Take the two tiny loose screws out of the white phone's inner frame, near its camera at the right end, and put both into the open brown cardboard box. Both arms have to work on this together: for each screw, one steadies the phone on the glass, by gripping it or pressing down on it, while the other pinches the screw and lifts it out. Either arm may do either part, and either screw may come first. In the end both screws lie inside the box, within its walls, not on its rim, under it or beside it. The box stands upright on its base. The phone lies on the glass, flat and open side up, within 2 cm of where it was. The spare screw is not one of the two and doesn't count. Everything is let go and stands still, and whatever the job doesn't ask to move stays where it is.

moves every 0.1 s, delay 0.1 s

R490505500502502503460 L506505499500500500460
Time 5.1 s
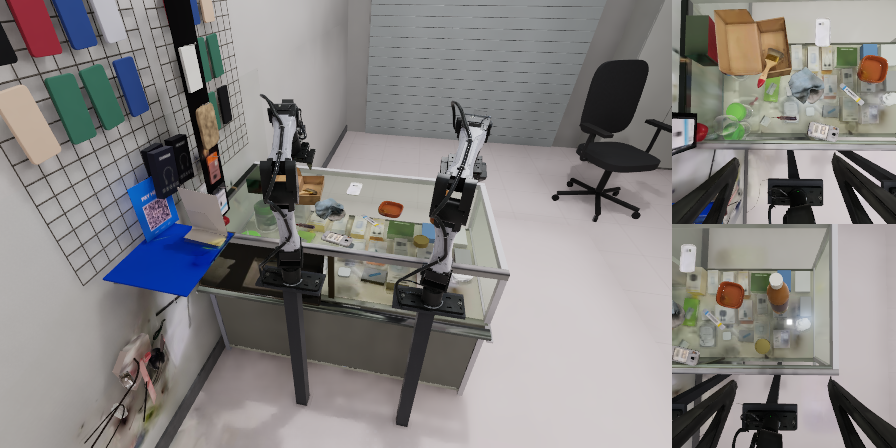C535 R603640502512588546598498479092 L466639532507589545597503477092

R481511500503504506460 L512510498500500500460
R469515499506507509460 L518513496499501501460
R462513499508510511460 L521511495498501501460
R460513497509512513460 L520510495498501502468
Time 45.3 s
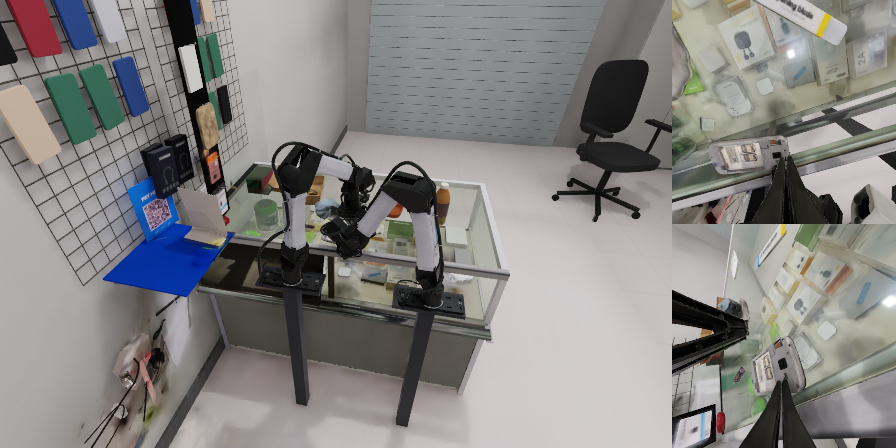C535 R507710509497557582541576449000 L518698519508599509584498446001

R502506498 L502491502
R502506498 L502491502
R502506497 L502491502
R502506497 L502491502
R502506497 L502491502
R502506498 L502491502
R502506497 L502492502
R502506497 L501494501
R502506498 L502495502
R502506497 L502496502
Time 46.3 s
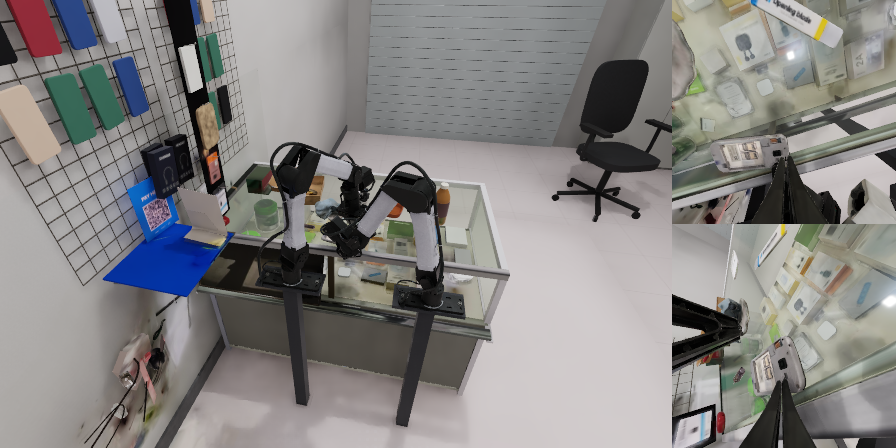C535 R507710509497557582541576449000 L518697519509599510584498446001

R502506497 L502497502
R502506498 L502497502
R502506497 L502497502
R502506497 L502497502
R502506498 L502497502
R502506498 L502497502
R502506497 L501498501
R502506497
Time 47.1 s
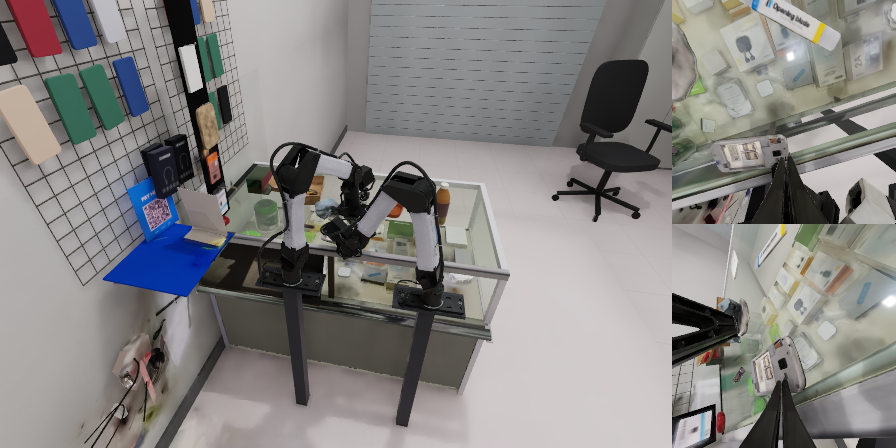C535 R507710509497557582541576449000 L518696520509599511584498446001

R502505498
R502506498
R502506498 L495491512503498499500
R502506498 L490482523505495499500
R502506498 L490481524506496498500
R502506497 L486483531507495499500
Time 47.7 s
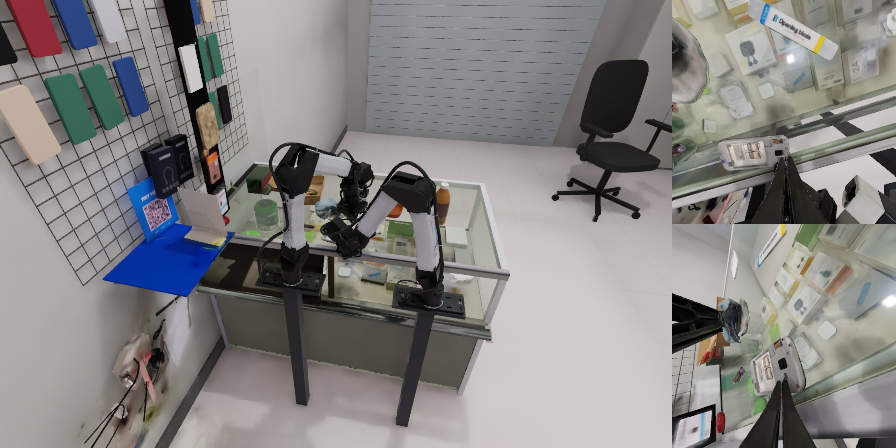C535 R507710509497557582541576449000 L518693523511599513586498449001

R502506497 L482487534507495500500
R502505498 L479487540508494500500
R502506498 L482492532507496501500
R502506498 L482497534507497501500
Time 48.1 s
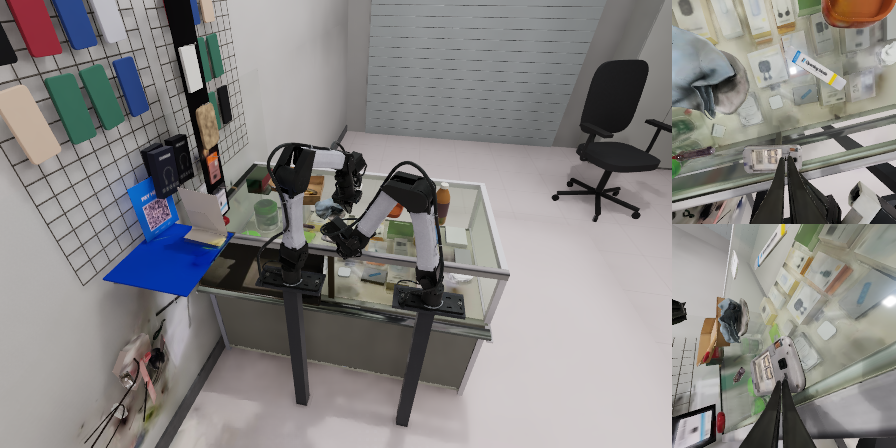C535 R507710509497557582541576449000 L514687531513597520589498454001

R502506497 L482499538507496501500
R502506497 L478500544508495501500
R502506497 L482504535505496502500
R502506497 L481508534504496503500
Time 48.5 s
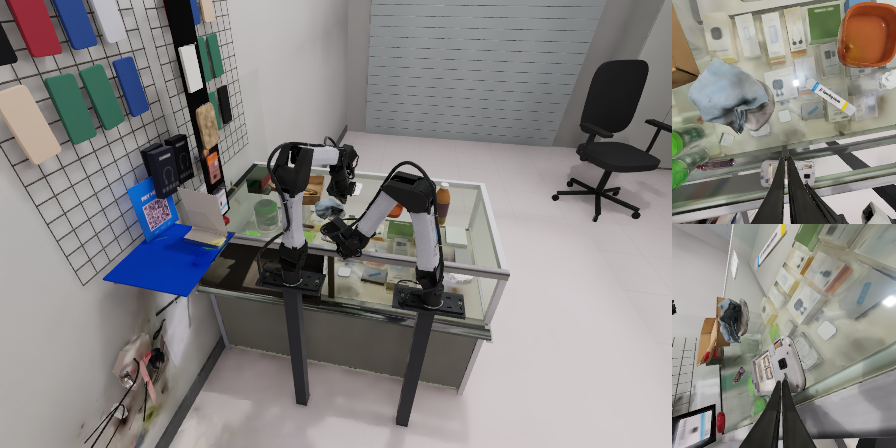C535 R507710509497557582541576449000 L508684544514594531592499461001

R502506498 L481509538505496502500
R502506497 L478508544507494502500
R502506498 L481509534504496503500
R501499498499499501500 L481509534504496503500
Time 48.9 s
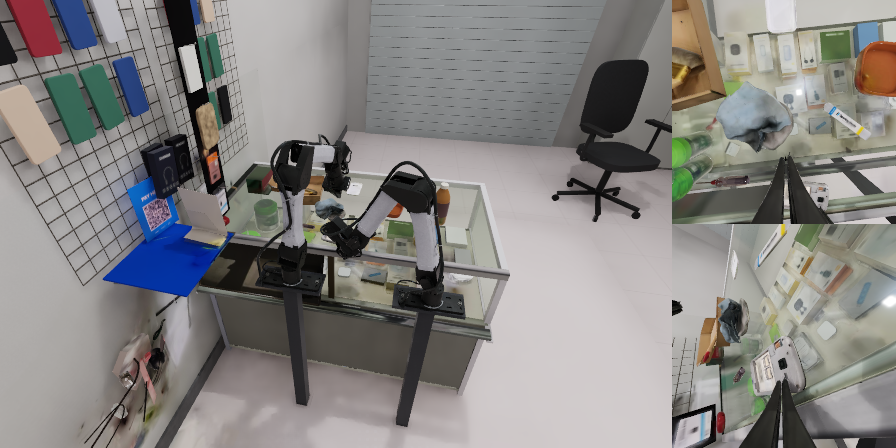C535 R507710509497557582541576449000 L504683555513592538594501467001

R499492499500499503500 L480508538505495502500
R498486500501499504500 L476508544506494501500
R498485500501499505500 L479510534504495502500
R497476501503499507500 L480511534504495502500
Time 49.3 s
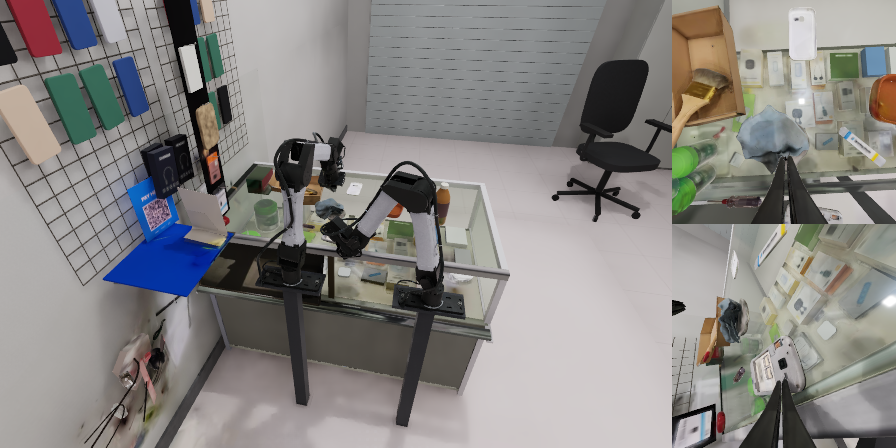C535 R507710509497557582541576449000 L499683566511588546596502473001

R496468502505500509500 L480510537504495502500
R496460504506501510500 L476509543505494501500
R497463504506501509500 L479511534504495502500
R501464502504500505500 L479511533504495502500
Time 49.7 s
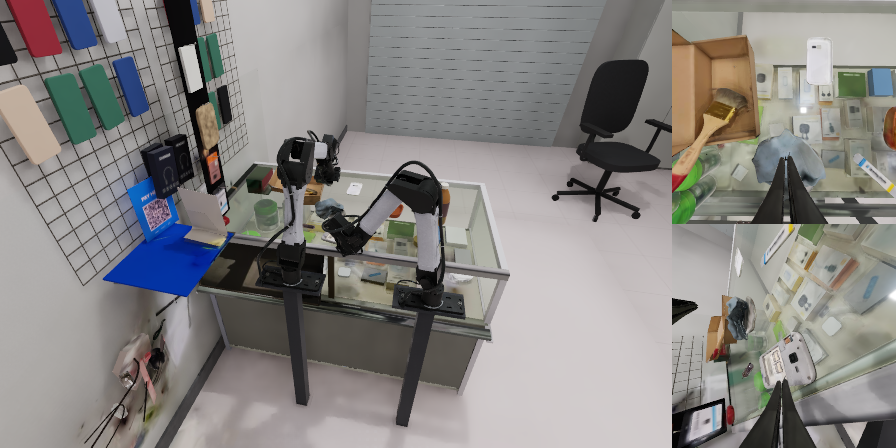C535 R506705509493556582538578450000 L494682577510585552598502479001

R506464500501499501500 L479511536504495501500
R506460500501498500500 L475511543505493501500
R500460503502498503500 L478513534503494501500
R500459505503498503500 L479514533502495502500
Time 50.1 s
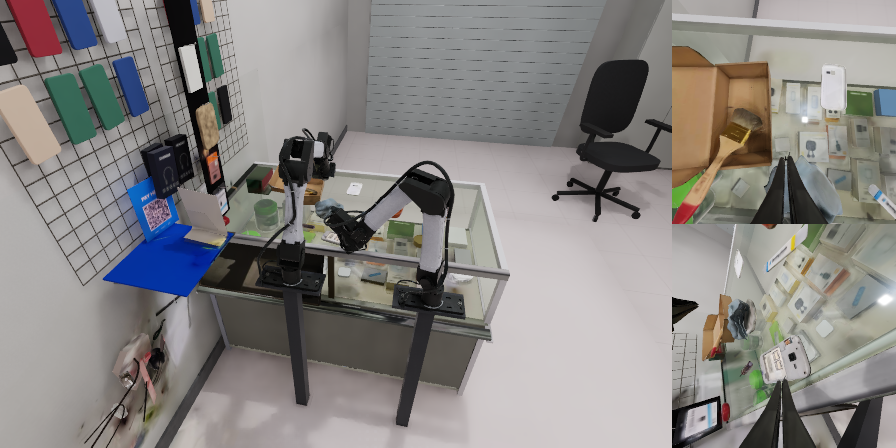C535 R509701506494560580543573448000 L489681589508581559599502485001

R504460503502498501500 L478512536502495501500
R507458503501498500500 L474511543503495501500
R503459506503499503500 L477514534502496501500
R505460507503499503500 L479517533
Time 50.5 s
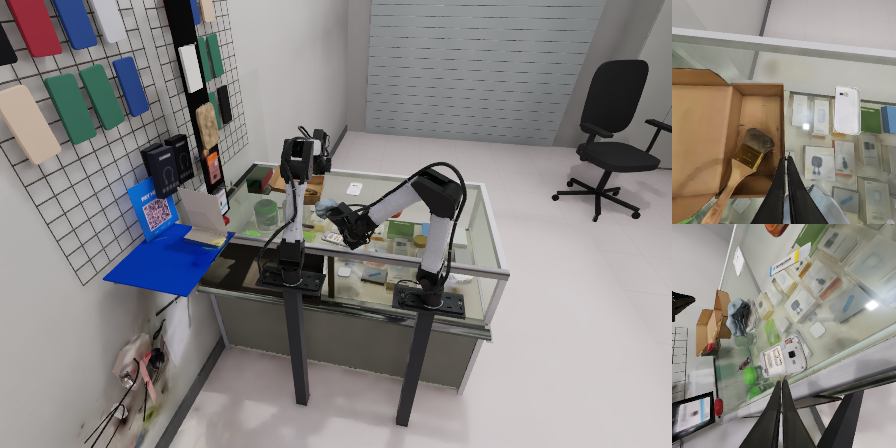C535 R512696504495564576550568446000 L483681600505578563600501491001

R510463505502499501500 L480519536
R513462504501499500500 L477520539498500502500
R507463506503499502500 L479523530497501502500
R506465506503499503540 L483527525497501502500
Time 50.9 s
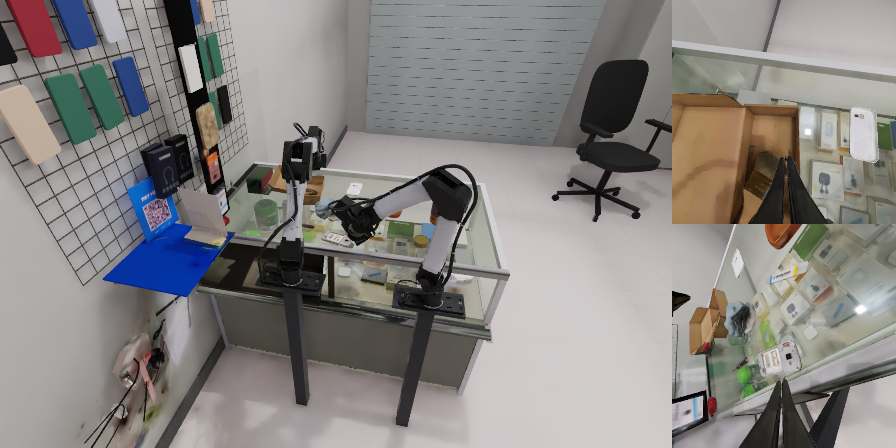C535 R516692502497568573556562445000 L478681612503576565600502494001

R507469505503499502540 L487528521497502501500
R508469505503499503540 L488529520497502501500
R505470507504500504540 L488530515496502501500
R502472508505501505540 L488530511496501501500
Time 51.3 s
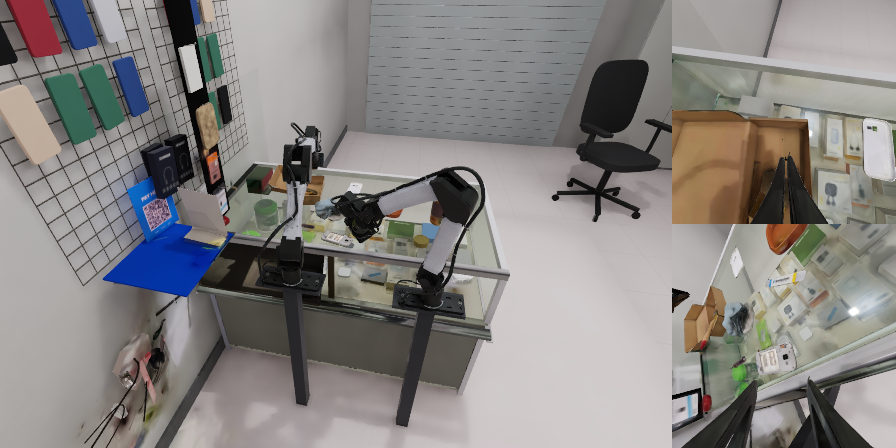C535 R519689501497570571560558445058 L475683618503576565600502493001

R500475508505501505523 L490529509496501501500
R499476508505502505508 L491528507496501501500
R499475508506502506500 L491529507496501501500
R499475509506502506500 L491528505496501501500
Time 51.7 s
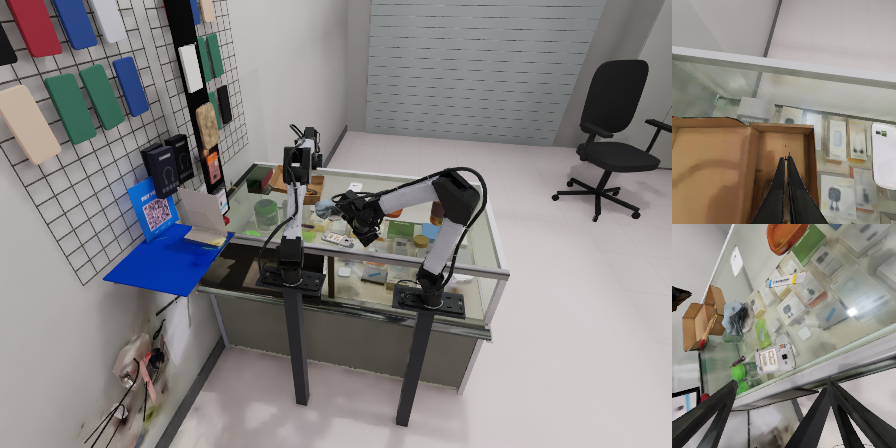C535 R519689501497571570561557445091 L474686621503576565600502493001

R500476508506502506500 L491529504496501501500
R500476508506502506500 L491529504497501501500
R500476508506503506500 L492528504497501501500
R500477508506503506500 L492526504497501501500
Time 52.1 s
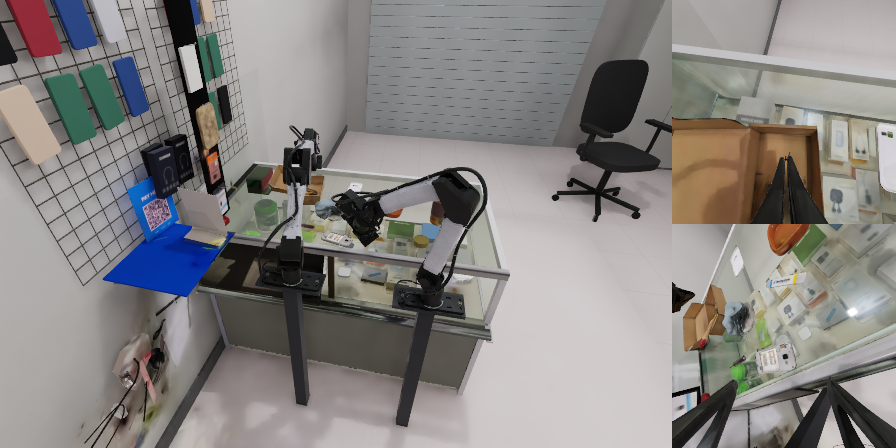C535 R519689501497571570561557445091 L473687622503576565600503493001

R500477509506503506500 L492526502496501501500
R500477508506503506500 L493525502497501501500
R500477508506503506500 L493522503497501501500
R500477508506503506500 L493522502497501501500
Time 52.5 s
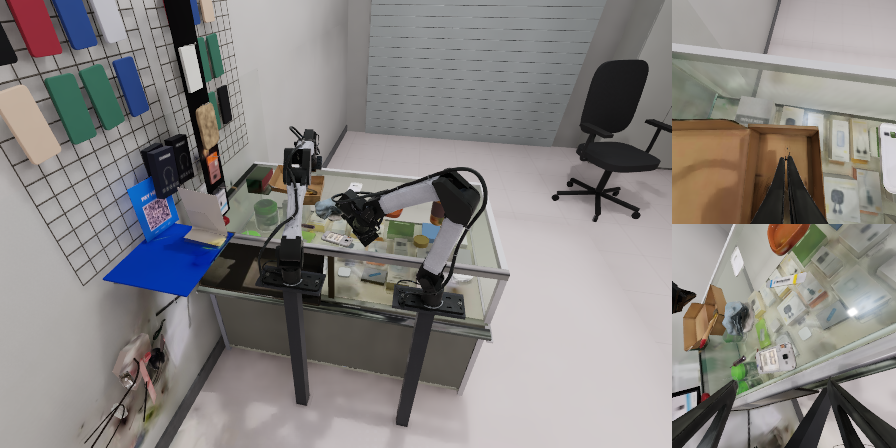C535 R519689501497571571561557445091 L473688622503576565600503493001

R500477508506503506500 L493522502497501501500
R500477508506503506500 L492523502497501501500
R500479508505502505500 L493523502497501501500
R501485507504502504500 L493523502497501501500
R501493504502502502500 L493523502497501501500
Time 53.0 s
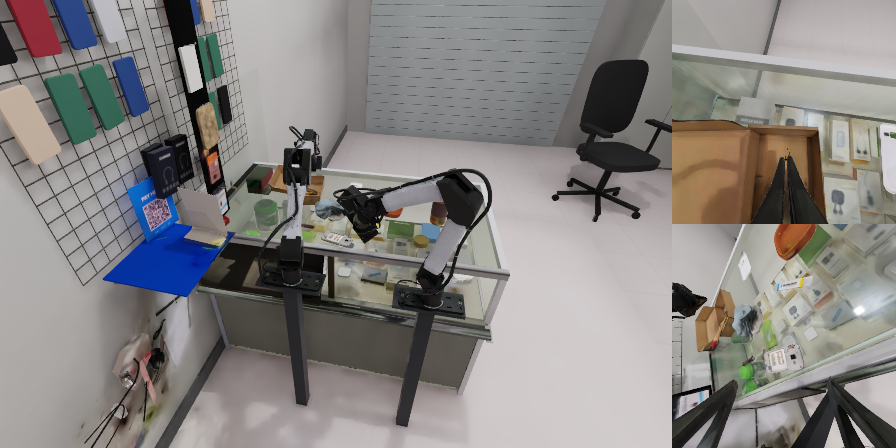C535 R519684502495568573558561446091 L473688622503576565600503493001

R500497502 L493523502497501500500
R500497502 L493523502497500500500
R500497502 L494520501497500500500
R501498502 L495515501
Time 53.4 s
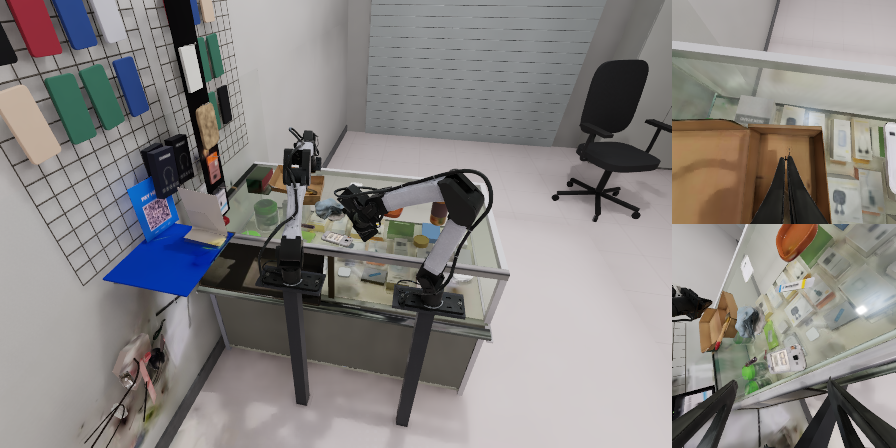C535 R519683503495568573557562447091 L472690622503577564600503492001

R501498502 L496514501
R501498502 L496514501
R501498502 L496514501
R501498502 L496514501
R501498502 L496514501
R501498502 L496514501
R500498501 L496512501
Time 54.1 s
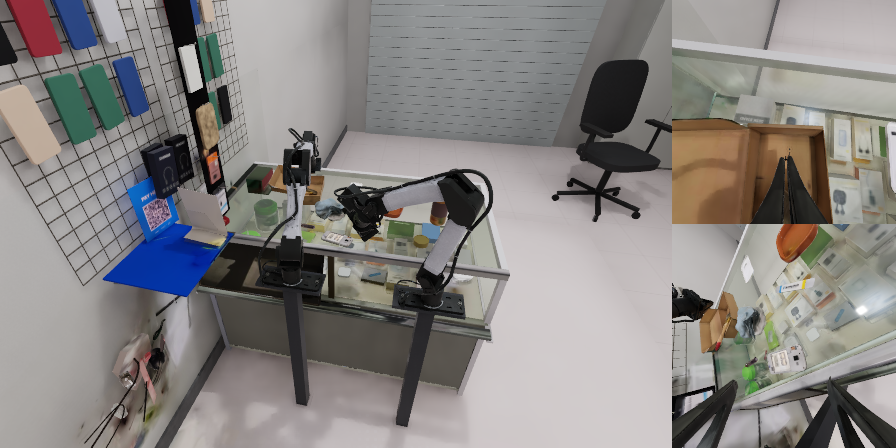C535 R519683503495568573557562447091 L472691622503577564600502492001

L498508500
L499503500
hold
hold
